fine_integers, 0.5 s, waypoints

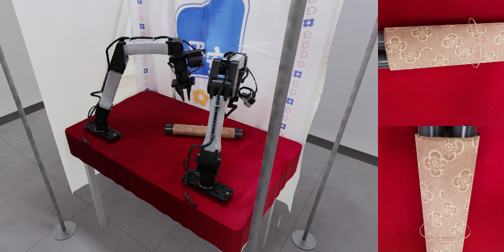R 351 -172 150, -8 16 -98, -85 -53 -2, 94. L 253 -14 198, 7 -14 -99, 54 -83 16, 21. Camera -669 -731 788, 67 51 -54, 61 -80 0
35137,-17151,14981,-26488,14726,2260,9357,25308,-1449,19796,28600,8439,461,2130

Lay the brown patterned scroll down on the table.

35163,-17144,15073,-26481,14719,2245,9364,25468,-798,21307,28372,8338,869,2170
